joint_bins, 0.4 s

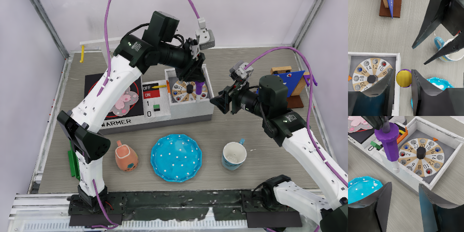R joints 21 55 48 -10 -25 -3, 280 -120 263, 66 71 -26, 72 -69 -7, 37. L joints -40 110 129 -58 35 24, 310 -64 340, 13 -85 -51, -99 -15 0, 22. Camera -193 7 938, 51 2 -86, -1 -100 -3

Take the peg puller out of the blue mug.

128 129 130 127 123 125 109 128 128 128 128 128 128 0
